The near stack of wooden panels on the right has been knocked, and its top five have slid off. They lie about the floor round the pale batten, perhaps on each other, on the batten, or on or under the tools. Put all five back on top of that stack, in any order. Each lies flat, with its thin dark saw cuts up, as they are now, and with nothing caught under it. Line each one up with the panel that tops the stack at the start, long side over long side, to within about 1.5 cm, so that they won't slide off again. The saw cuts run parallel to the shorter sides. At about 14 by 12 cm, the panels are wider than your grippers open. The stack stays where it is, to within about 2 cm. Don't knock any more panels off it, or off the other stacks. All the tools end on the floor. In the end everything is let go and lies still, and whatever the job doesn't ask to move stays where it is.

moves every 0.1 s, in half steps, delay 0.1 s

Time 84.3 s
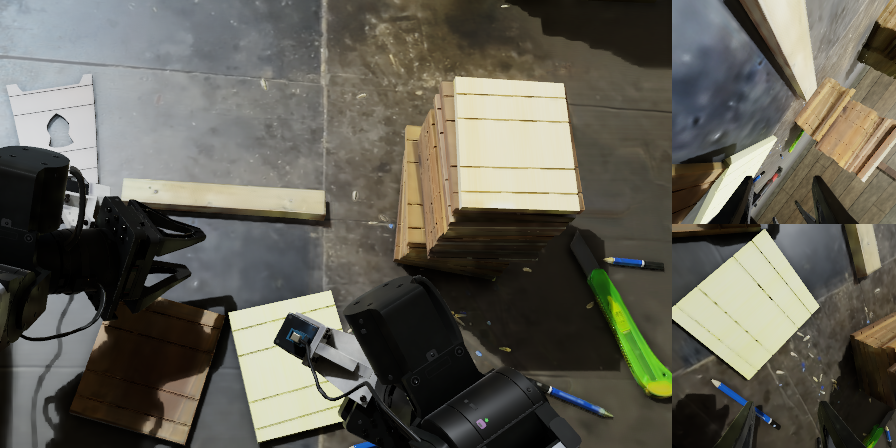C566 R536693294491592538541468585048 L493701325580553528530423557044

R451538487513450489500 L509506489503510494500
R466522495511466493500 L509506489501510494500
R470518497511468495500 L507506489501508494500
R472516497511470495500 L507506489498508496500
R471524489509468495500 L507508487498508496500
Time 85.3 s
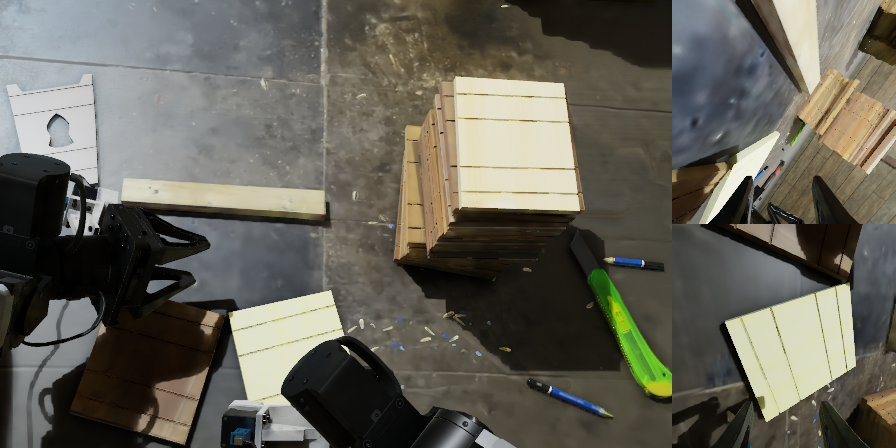C566 R525704288481590540500460592049 L494702324583549525530421554044

R486510495506484497500
R486510495506484497500
R488508497504486496500
R490504499504490498500
R494502501504494498500
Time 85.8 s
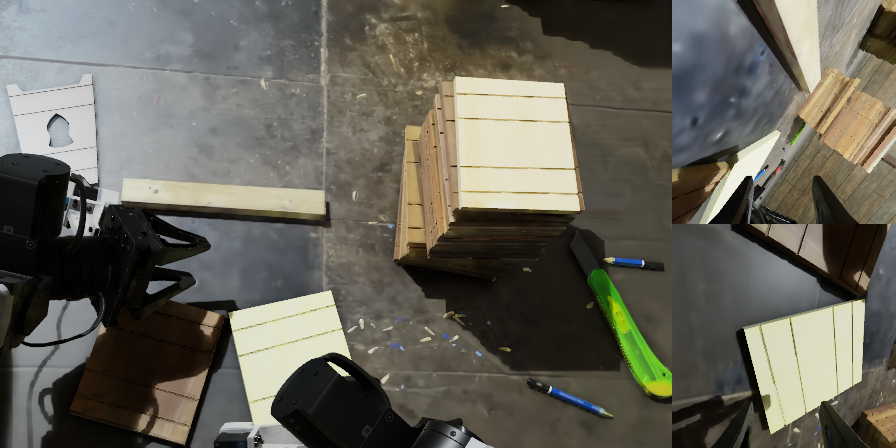C566 R523706287479589539492458590049 L494702323583550525530422554044

R496500502
L500498504
L500498504
L500498504
L500498504
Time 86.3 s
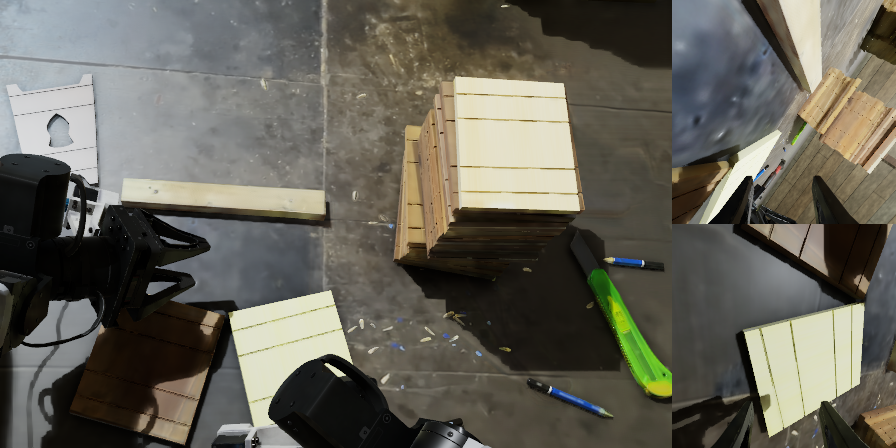C566 R523706287479589540491457590049 L494702323583550525530422555044

hold
hold
hold
hold
R496504498
R494506495 L498504500
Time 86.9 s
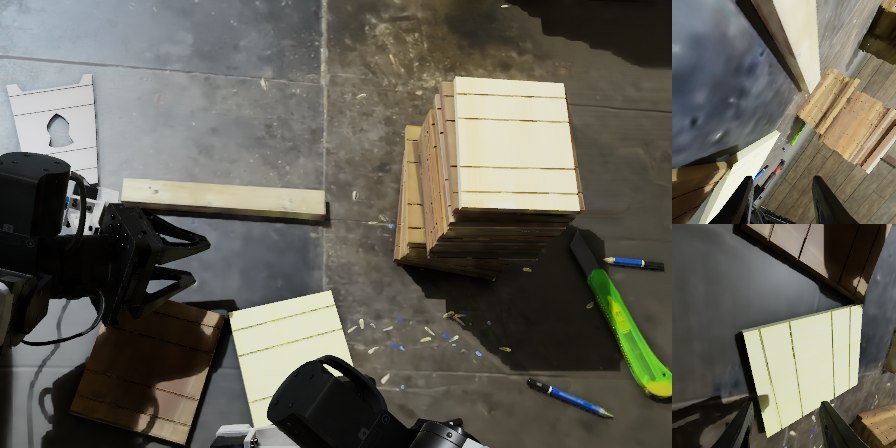C566 R522706287479589541490457589049 L494702324583550525530422554044

R492506495 L498504502
R490506497 L498506502
R492514499500506504500 L498504500
R496522500500506504500
R500518502500506504500
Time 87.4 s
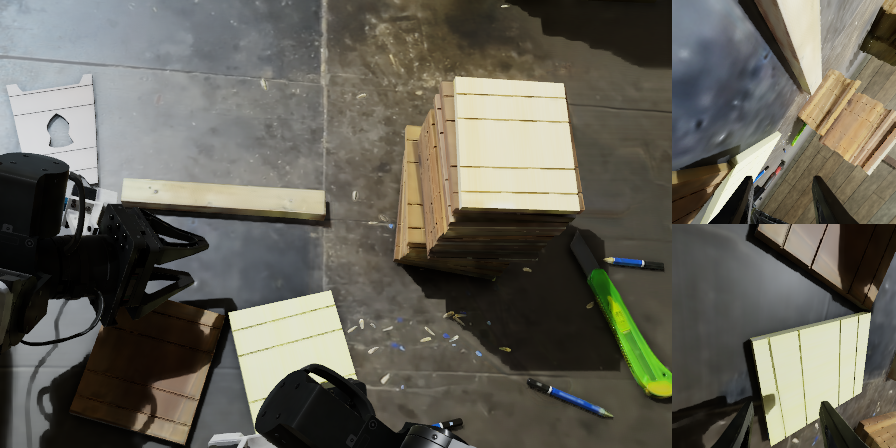C566 R521708286479589540487457589049 L494703324583550525530422555044

R498516504500504504500
R493512505502504504500
R493512505500504504500
R495510506500504504500
R495506508500504504500
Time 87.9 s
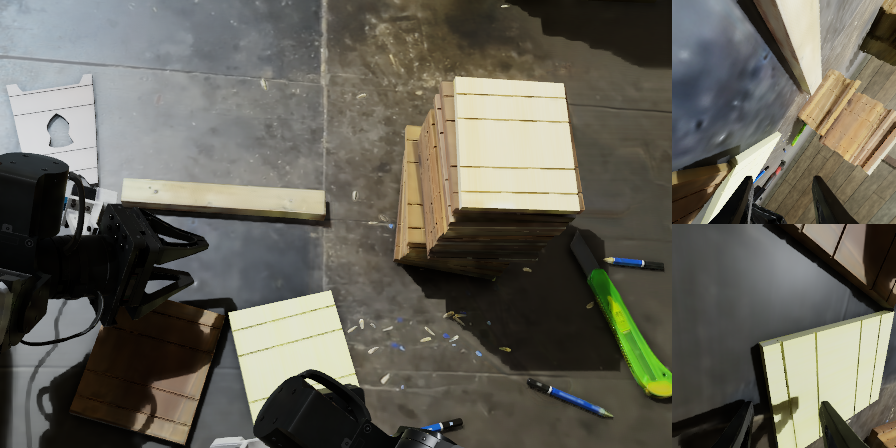C566 R522712286480590539487458590049 L494703324583550525530422555044

R495502512502504504500
R495500514
R494500516
R496500516
R497500512
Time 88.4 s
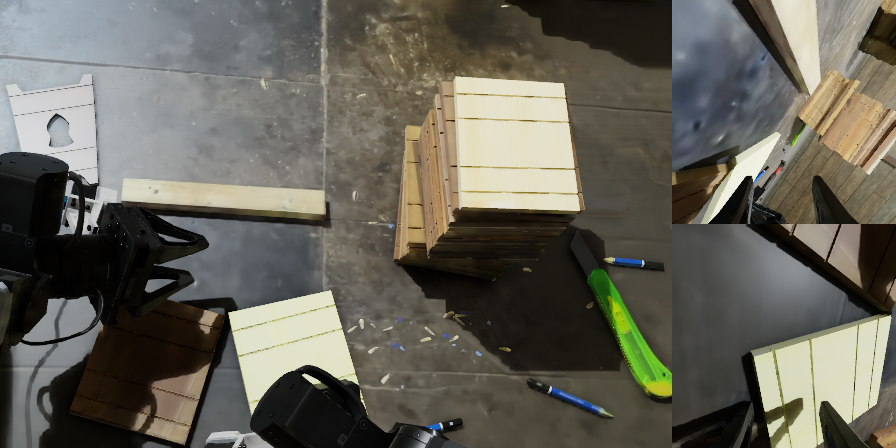C566 R521713287480589541488457589049 L494702324583550525530422554044

R497498508
R500498504
hold
hold
R499498506496504502500
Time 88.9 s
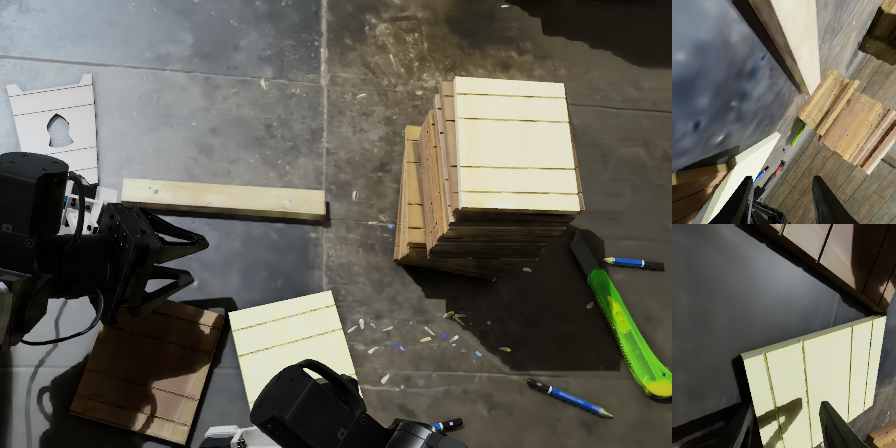C566 R520713288479589541488456589049 L494702324583550526530422554044

R499496512496504502500
R494496520498506502500
R487492527
R482492536500506502500
R500500500500500500500
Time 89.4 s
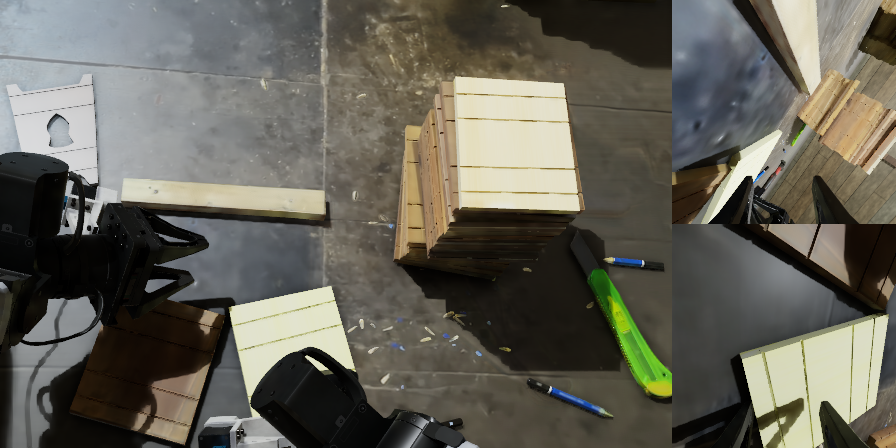C566 R520713290480589540490458590049 L494702324583550525530422554044

R500500500
R508502481
R510502483
R507504487
R509504493
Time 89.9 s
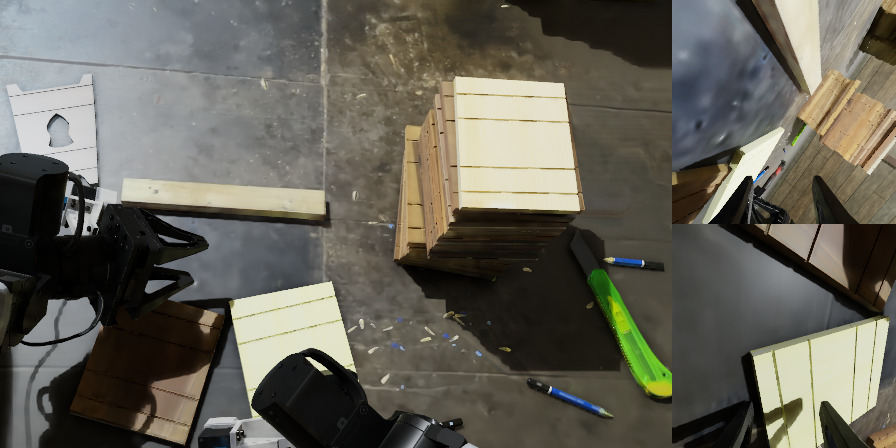C566 R520713290479589541490457590049 L494703324583550525530422554044

R507504495
R507504495
R503498494496504498500
R499492494494504497500
R496492498
R494492503496502500500
